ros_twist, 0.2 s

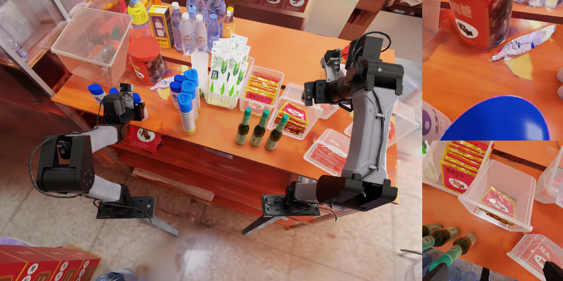R 274 -350 306, 49 1 -87, 3 -100 0, 92. L 404 297 102, 85 -10 -52, -11 -99 2, 53. Camera -158 -9 859, 45 -1 -89, -1 -100 0

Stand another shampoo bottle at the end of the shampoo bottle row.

right_twist: {linear: {x: 0.000, y: 0.000, z: 0.000}, angular: {x: 0.00, y: 0.00, z: 0.00}}
right_gripper: {position: 0.092}
left_twist: {linear: {x: 0.000, y: -0.003, z: 0.000}, angular: {x: 0.00, y: 0.00, z: 0.00}}
left_gripper: {position: 0.069}
